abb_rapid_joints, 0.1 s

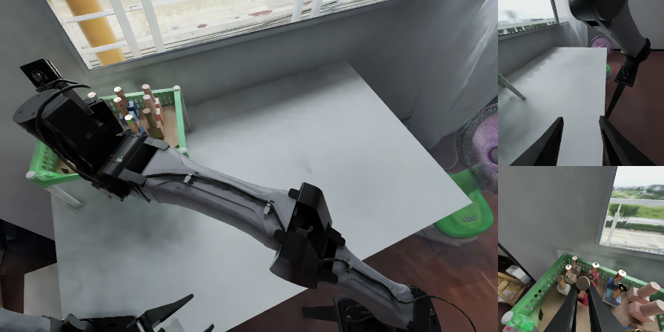R joints 65 147 148 -18 30 8, 373 285 252, 80 53 -28, 55 -83 1, 15. L joints -124 45 20 -21 -63 -40, 27 70 143, 57 -75 -32, -81 -58 -8, 53. Camera 32 -2 622, 48 -6 -87, -7 -100 3
T_ROB_R: MoveAbsJ [65.0,147.0,147.6,-18.3,30.0,8.2], vmax, fine, tool0;
T_ROB_R: g_MoveTo 15.3;
T_ROB_L: MoveAbsJ [-123.8,45.3,19.6,-21.0,-62.9,-39.6], vmax, fine, tool0;
T_ROB_L: g_MoveTo 53.0;

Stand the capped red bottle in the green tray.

T_ROB_R: MoveAbsJ [64.3,155.3,161.5,-29.2,29.1,10.1], vmax, fine, tool0;
T_ROB_R: g_MoveTo 0.0;
T_ROB_L: g_MoveTo 54.1;
